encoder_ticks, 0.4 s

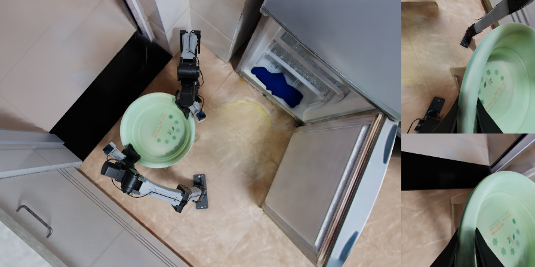R joints 149 108 132 -83 32 9, -310 -24 336, -11 68 -73, 78 51 36, 25. L joints -97 61 95 -85 -1 -35, -21 98 347, -6 -63 -77, -87 -35 35, 23. Camera 15 -44 1529, 1 5 -100, 100 -9 1
3748,3276,3550,1102,2413,2152,25,949,2738,3127,1082,2039,1653,23

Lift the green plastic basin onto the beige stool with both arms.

3755,3288,3559,1155,2440,2167,0,859,2702,3066,1156,1953,1610,0
